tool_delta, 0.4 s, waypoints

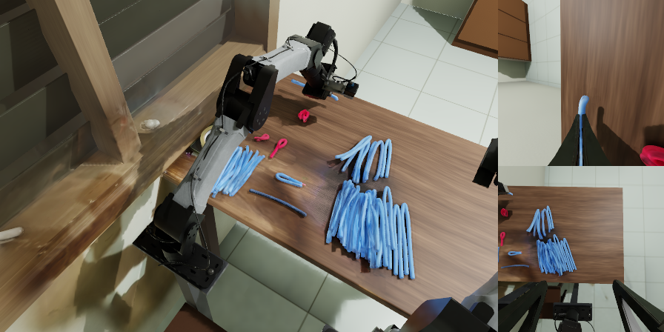R 399 427 292, 24 88 41, 85 1 -52, 92. L 241 689 816, 51 82 28, -43 52 -74, 5. Camera 734, 0 79 62, 100 0 0

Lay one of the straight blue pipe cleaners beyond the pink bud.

R500500500500500500500 L498493512505507507495
